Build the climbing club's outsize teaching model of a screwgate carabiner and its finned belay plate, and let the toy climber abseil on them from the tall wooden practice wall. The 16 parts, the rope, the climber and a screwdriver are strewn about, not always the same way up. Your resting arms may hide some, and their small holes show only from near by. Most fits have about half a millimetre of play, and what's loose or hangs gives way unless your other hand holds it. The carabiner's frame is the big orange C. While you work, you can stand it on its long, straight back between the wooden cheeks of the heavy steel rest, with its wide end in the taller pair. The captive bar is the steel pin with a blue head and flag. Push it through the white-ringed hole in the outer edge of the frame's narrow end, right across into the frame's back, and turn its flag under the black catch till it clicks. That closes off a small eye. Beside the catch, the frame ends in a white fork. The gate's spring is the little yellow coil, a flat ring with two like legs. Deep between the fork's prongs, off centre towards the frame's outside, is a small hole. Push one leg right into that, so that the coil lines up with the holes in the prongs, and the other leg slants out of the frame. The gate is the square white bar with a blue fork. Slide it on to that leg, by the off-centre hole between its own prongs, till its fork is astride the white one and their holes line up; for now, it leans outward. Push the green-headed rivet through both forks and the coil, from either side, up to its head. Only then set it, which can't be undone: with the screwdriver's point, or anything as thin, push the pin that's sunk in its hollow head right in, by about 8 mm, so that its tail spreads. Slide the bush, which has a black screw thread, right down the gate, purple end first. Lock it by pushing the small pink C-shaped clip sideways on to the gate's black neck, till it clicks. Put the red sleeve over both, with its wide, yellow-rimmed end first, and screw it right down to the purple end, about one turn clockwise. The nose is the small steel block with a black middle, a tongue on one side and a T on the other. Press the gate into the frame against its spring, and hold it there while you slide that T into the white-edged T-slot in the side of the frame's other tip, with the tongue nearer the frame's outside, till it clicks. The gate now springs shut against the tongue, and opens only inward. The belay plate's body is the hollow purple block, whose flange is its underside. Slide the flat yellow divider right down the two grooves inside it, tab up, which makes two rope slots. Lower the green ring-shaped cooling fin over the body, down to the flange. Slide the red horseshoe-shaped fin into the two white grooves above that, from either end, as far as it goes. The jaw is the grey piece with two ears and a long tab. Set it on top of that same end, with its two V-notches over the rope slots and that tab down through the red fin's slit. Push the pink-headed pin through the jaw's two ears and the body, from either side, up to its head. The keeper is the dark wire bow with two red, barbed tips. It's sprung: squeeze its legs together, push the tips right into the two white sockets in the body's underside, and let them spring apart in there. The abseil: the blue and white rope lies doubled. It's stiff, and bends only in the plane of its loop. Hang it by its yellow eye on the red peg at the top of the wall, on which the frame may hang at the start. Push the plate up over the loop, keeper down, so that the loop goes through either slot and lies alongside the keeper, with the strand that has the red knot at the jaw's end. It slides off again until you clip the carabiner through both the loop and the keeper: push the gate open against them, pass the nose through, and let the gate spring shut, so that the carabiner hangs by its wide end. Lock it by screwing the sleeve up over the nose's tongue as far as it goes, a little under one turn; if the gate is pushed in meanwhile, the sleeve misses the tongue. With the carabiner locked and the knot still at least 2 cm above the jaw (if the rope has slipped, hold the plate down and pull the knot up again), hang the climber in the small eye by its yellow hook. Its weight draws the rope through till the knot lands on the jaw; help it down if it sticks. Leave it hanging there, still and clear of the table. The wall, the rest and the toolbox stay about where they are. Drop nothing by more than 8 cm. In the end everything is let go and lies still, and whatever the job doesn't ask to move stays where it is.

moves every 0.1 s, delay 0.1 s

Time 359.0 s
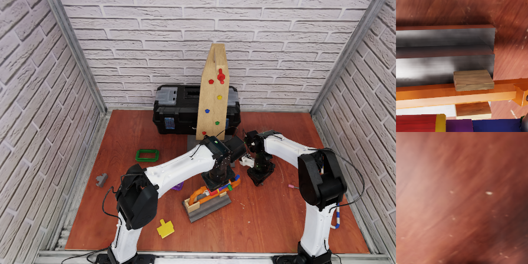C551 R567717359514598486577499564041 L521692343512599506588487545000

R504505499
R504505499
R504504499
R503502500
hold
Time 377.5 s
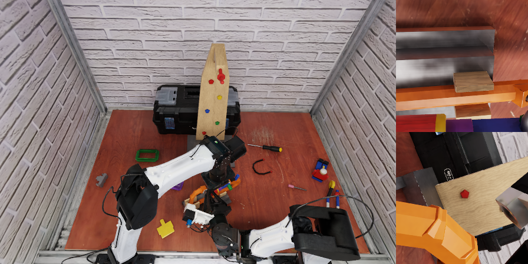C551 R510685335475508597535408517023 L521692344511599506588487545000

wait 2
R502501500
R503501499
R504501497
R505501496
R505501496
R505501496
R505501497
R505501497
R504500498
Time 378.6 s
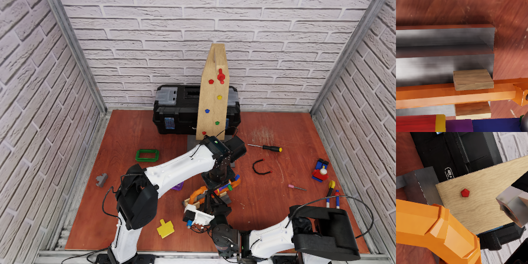C551 R510686334475508597535408517023 L521692343512599506588487545000

R503498499
R502498500
hold
hold
hold
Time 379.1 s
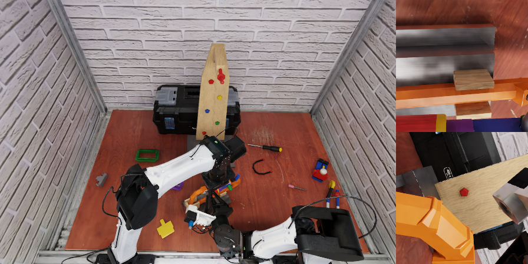C551 R511685334475508596536408517023 L521692343512599506588487545000

hold
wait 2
R500502501500499499500
R501502502500498498500
R501502501
hold
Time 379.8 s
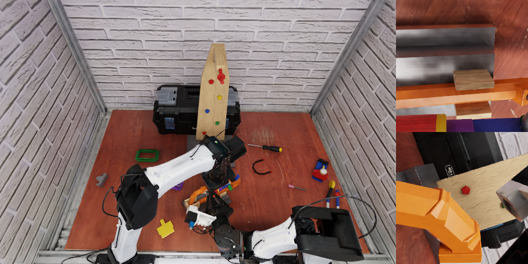C551 R512686334475508596534408517023 L521692343512599506588487545000

R498499501
R497498502
R498498502
R498498501
R498498501
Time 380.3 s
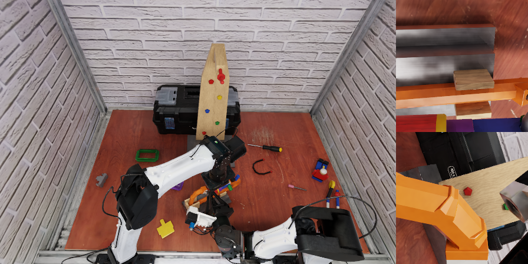C551 R511686333473509596533407518023 L521692343512599506588487545000

R499498501
hold
hold
hold
hold
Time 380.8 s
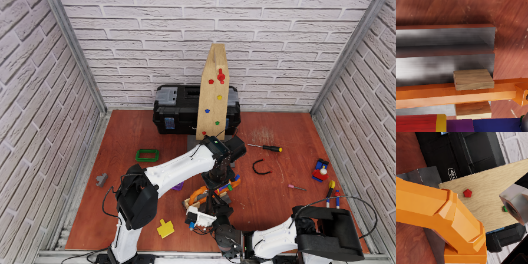C551 R511686333473509596533407518023 L521692343512599506588487545000

hold
R500499501
R500498501
R500498501
R499498500
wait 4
R497498500
R494498499
R494498501
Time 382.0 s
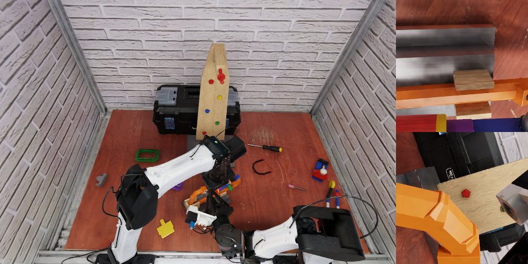C551 R511685334473508596534407518023 L521692343512599506588487545000

R495500502
R497502503
R496502504
R495503505
R495503505
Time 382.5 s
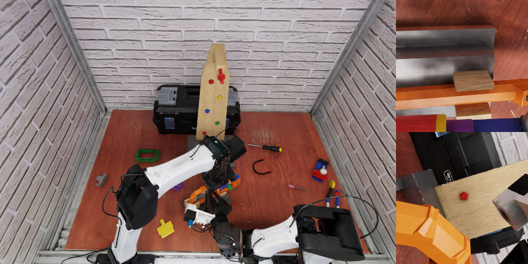C551 R510684335473508596534408517023 L521692344512599506588487545000

R494504506
R494504508
R500500500
hold
R500500500
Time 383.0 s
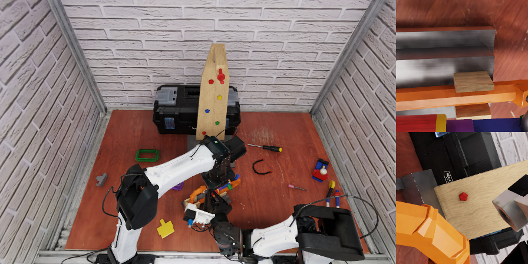C551 R510684335473508596534407517023 L521692344511599506588487545000

hold
hold
R501501498
R502501497
R504501495
R506502495
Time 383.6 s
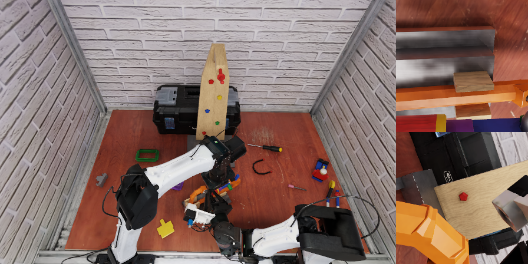C551 R510684335473508596533407517023 L521692344511599506588487545000

R505502495
R505504496
R504505496
R504505496
R504505496
R504505496
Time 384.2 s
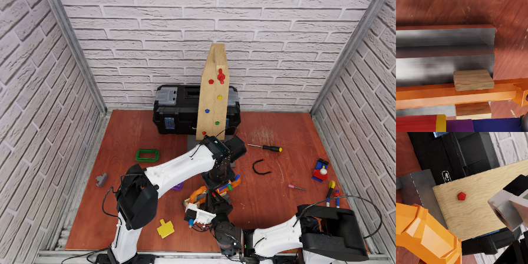C551 R510683335473508596534407517023 L521692343512599506588487545000

R503504497
R503502499
R502501500
hold
hold
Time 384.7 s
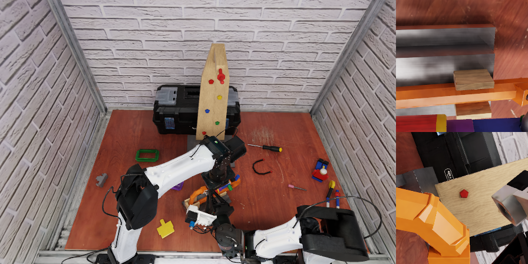C551 R511684334473508596533407518023 L521692343512599506588487545000

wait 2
R499502500
R498505500500499500500
R498506501
R499506502
R498506501
R498506501
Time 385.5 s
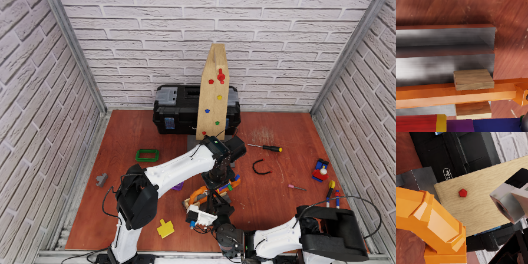C551 R512684334473508596535408517023 L521692343512599506588487545000

R498506501
R498507502
R498506501
R498504501
hold
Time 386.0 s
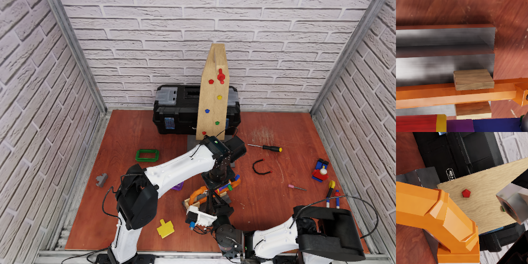C551 R511686334473508596534408518023 L521692343512599506588487545000

hold
hold
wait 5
R499501500
hold
R500500500
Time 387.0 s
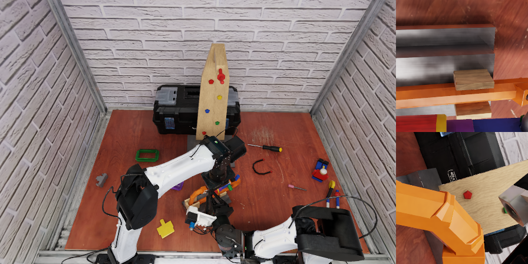C551 R511686334472509596533407518023 L521692343512599506588487545000

hold
R500498501
hold
R500498500
R499498500
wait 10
R499498499
R498497497
R499498498
R500498499
hold
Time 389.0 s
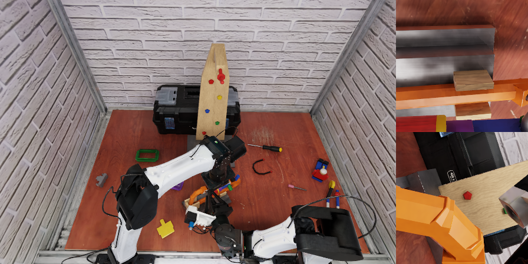C551 R510686334472508596534408518023 L521692344512599506588487545000

hold
hold
hold
hold
hold
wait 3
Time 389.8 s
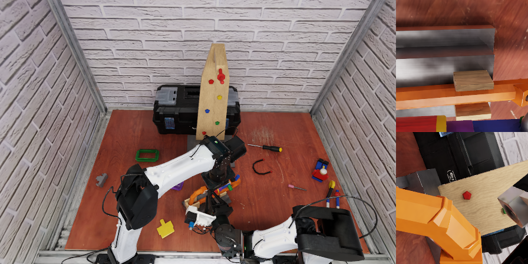C551 R511686334472508596533407518023 L521692344512599506588487545000

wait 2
R499499499
R498499499
R497499500
R497500502
R497501503
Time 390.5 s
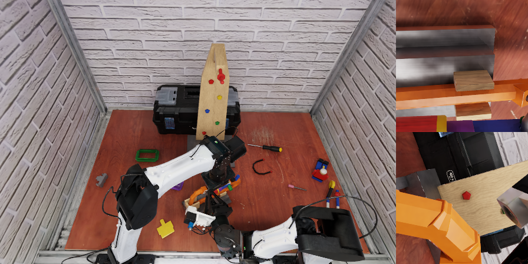C551 R510685333473508596533407518023 L521692344512599506588487545000

R497501505
R496501506
R495502507
R493502508
R493503508
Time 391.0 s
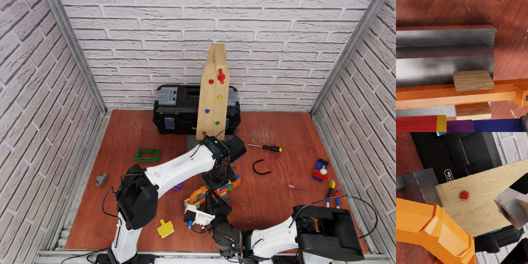C551 R510685334474508596534408517023 L521692344512599506588487545000

R493505508
R492506509
R491506510
R500500500500500500500
hold
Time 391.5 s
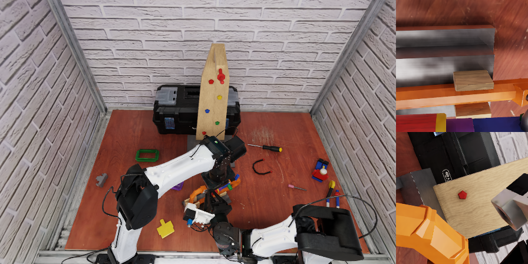C551 R510684335474508596535408517023 L521692344512599506588487545000

hold
R500501502
R501501501
R502501499
R503501497
R505501496
R505502496
R505503496
R504505496
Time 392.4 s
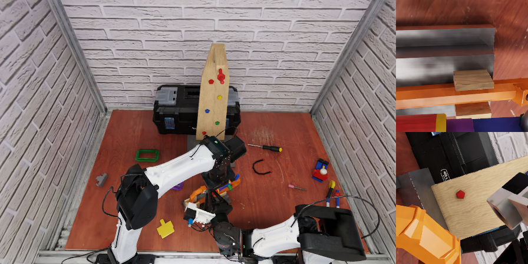C551 R510683335475507596536408516023 L521692343512599506588487545000

R503505497
R503505497
R503505497
R503504498
R502502499
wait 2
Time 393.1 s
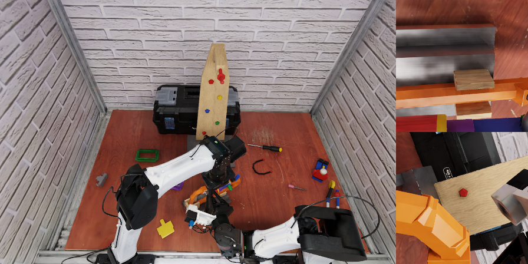C551 R511684334474508596534408517023 L521692343512599506588487545000

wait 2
R501501501
R501502501500499500500
R501503501
R500503501500498499500
R499502501
R498501501
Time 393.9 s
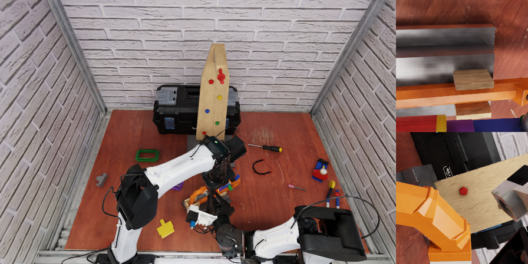C551 R512685334474508596535408517023 L521692343512599506588487545000

R498501502
R498501502
R498501501
hold
hold
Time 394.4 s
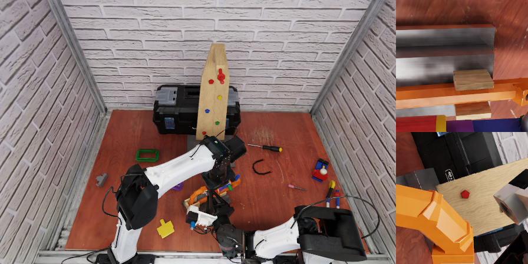C551 R511685334472508596534408518023 L521692343512599506588487545000

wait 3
R500501501
R500502501500500498500
R499502501
R499502501
R499502501
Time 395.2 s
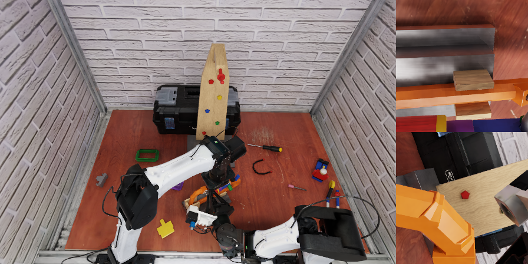C551 R511685334472508596533407518023 L521692343512599506588487545000

R499502501
R499502500
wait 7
R498500499
R497500498
R498500498
